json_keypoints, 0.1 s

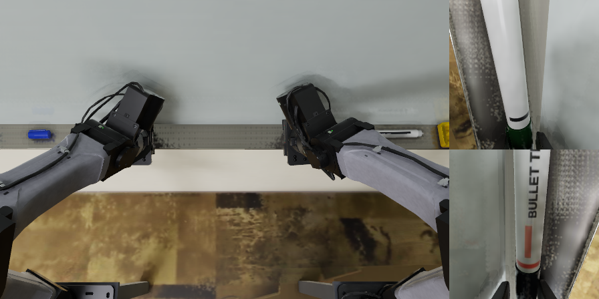R 334 -142 19, 42 4 -90, -90 -7 -43, 25. L 335 176 18, 43 3 -90, 90 0 43, 25. Camera 62 9 787, 29 -1 -96, 0 -100 1
{"right": {"points": [283.4, -146.8, 127.2, 354.7, -140.1, 28.3, 314.1, -143.0, 9.1]}, "left": {"points": [283.0, 172.7, 126.6, 355.1, 176.0, 28.1, 314.6, 175.8, 8.7]}}

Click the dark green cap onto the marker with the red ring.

{"right": {"points": [281.8, -147.4, 124.2, 351.5, -143.4, 24.5, 314.7, -146.1, 7.0]}, "left": {"points": [284.5, 173.2, 124.8, 354.7, 178.0, 25.5, 318.1, 177.9, 7.9]}}
